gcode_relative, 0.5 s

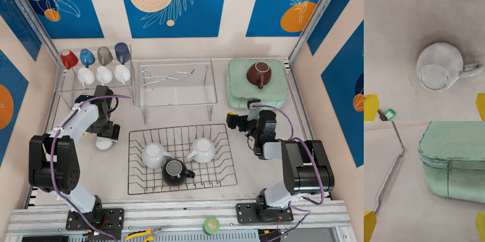R 381 -265 82, 87 25 -42, 19 -97 -17, 93. L 301 308 87, 7 27 -96, -8 -96 -28, 92. Camera -144 2 964, 49 -2 -87, -4 -100 0

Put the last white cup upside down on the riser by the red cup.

T2 G91 G1 X-1.6 Y-4.7 Z-7.9 A0.0 B-23.8 C29.1 S92.5
